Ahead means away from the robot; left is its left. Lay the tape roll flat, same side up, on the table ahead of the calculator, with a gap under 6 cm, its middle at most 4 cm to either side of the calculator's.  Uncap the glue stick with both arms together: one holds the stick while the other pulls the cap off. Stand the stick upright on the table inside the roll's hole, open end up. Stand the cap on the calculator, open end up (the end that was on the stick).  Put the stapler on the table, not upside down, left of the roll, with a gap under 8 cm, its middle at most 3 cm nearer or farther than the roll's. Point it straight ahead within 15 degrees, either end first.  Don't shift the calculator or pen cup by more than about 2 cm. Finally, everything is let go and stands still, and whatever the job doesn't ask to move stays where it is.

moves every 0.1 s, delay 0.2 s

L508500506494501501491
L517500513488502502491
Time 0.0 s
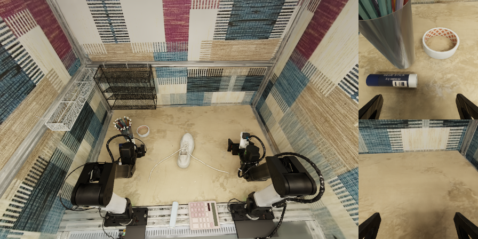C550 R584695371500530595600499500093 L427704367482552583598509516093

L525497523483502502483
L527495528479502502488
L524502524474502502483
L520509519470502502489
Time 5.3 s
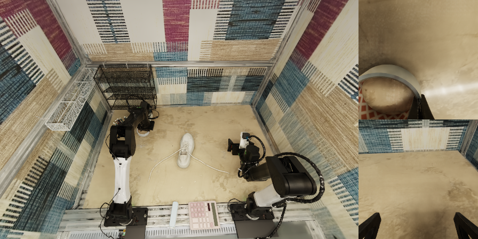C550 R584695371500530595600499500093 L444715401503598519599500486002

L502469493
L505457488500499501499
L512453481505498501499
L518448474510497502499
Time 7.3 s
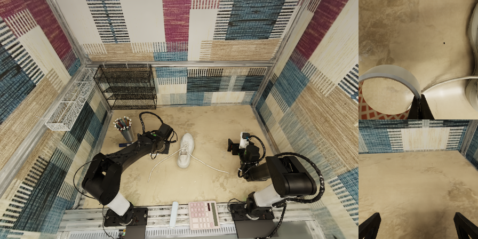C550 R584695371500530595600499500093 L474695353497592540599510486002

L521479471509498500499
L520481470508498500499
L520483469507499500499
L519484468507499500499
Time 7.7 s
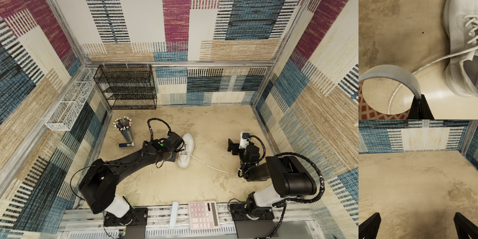C550 R584695371500530595600499500093 L484693343498590544598510483002

L520486469506500500499
L520486470505501499499
L521488471504502499499
L523490472503503500499
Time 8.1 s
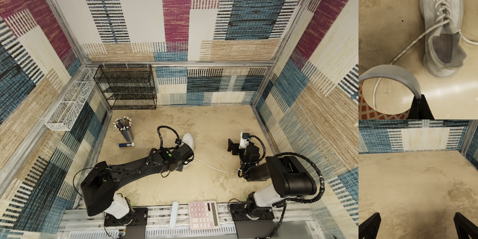C550 R584695371500530595600499500093 L493693332501589545597510478002

L526492473502504500499
L530494475501505500499
L532495477500507499499
L534495477499508499499
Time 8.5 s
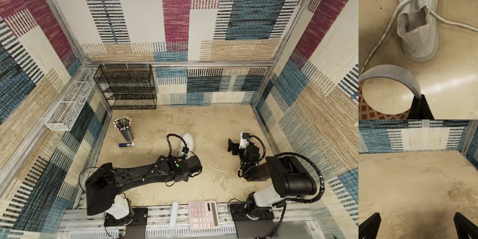C550 R584695371500530595600499500093 L501695321503590543595511470002

L535498476496510499499
L538500476494512499499
L538504476492514500499
L538505476491516500499
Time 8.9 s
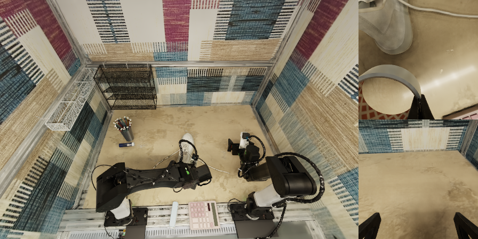C550 R584695371500530595600499500093 L509698315506592539592511461002

L529500482494513499499
L527499485494512498499
L526497487494512498499
L528498488494512498499
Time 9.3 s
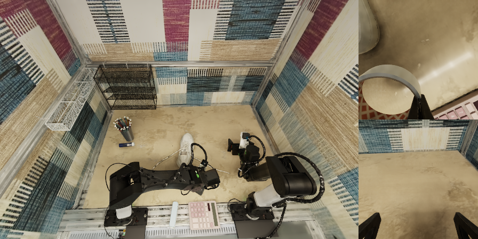C550 R584695371500530595600499500093 L518703309508595529586508450002

L526498489495511498499
L522497489496510499499
L520495491497509498499
L518493492497508498499
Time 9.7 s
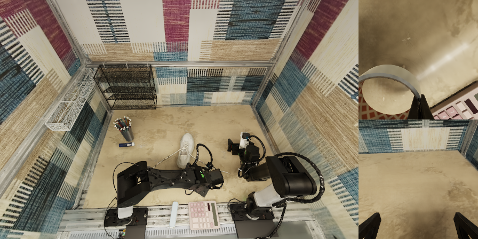C550 R584695371500530595600499500093 L523706307509597521581505442002

L516493492498507498499
L516493493498506498499
L515493493498506499499
L514493494498506499499
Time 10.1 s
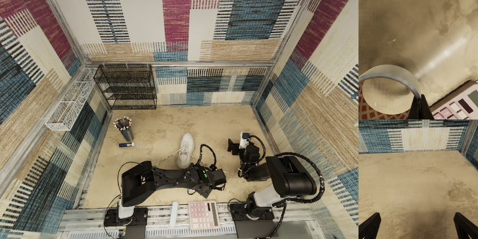C550 R584695371500530595600499500093 L526708305510598516577502436002

L512491495499505499499
L508490496500503499499
L506489497
L506489497
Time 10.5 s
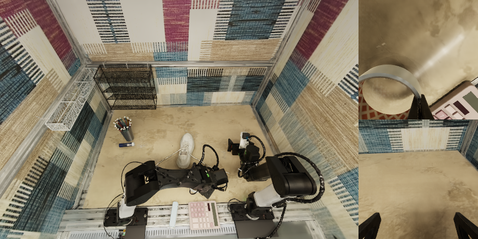C550 R584695371500530595600499500093 L529709304511598513575501434002

L505489497
L505489497
L505490497
L502493498
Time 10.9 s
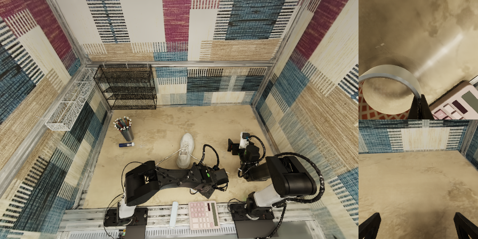C550 R584695371500530595600499500093 L529708304511598513575500434002

L500496500
L499498501
L500498502
L500498501
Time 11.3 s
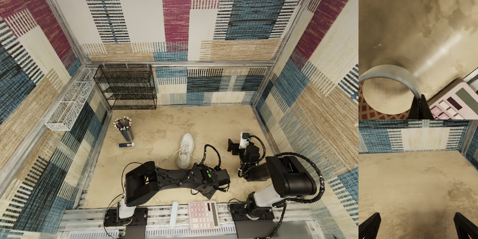C550 R584695371500530595600499500093 L530707303512598513574500433002

L501498502
L501498502
L501498502
L501498501
L501498501
L501498501
L501498501
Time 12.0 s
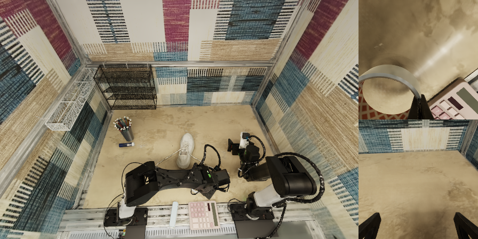C550 R584695371500530595600499500093 L530707303511598514574501433002

L501506501
L501514502
L501519502
L498524501
L495527500
L495528500
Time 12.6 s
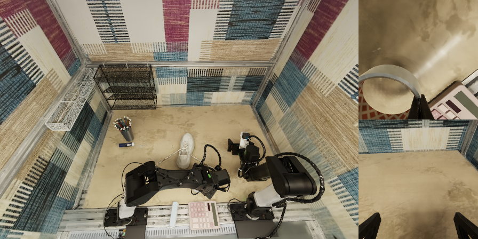C550 R584695371500530595600499500093 L531708304514598515574499433002

L495525500
L494521500499500503499
L493517500499500503499
L493516500499500503499
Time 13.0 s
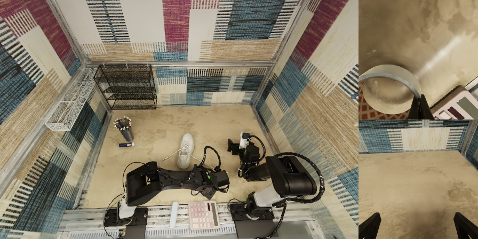C550 R584695371500530595600499500093 L532711304515598515574499433002

L493516500499500503499
L492516499499500504499
L493514499499500504531
L496509499499500503531
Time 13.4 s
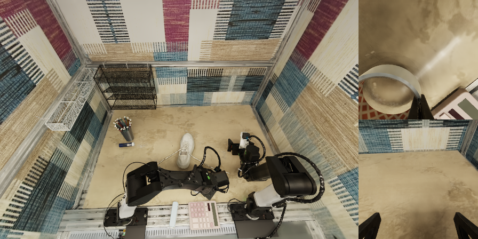C550 R584695371500530595600499500093 L531712303514598515574499432002

L498492500500500501521
L499478500
L493468502502497500500
L489459506504494498500
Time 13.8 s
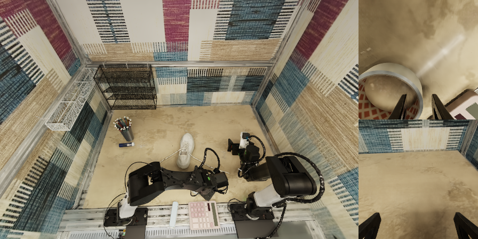C550 R584695371500530595600499500093 L530715303512598514574501432032

L480460512508488495500
L471465517511482494500
L461477520513478495500
L459486523514475496500
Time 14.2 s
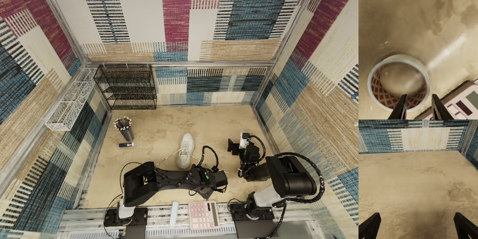C550 R584695371500530595600499500093 L525707305511597520578504437032

L461488526516474495500
L463486528517473494500
L464485529517473493500
L464485530518473493500
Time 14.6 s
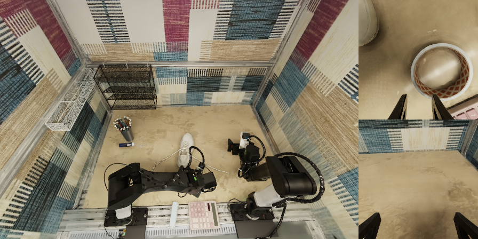C550 R584695371500530595600499500093 L512707309505595532588511453032

L463486529518473494500
L462486529518473495500
L461486529517473496500
L460486529517473496500
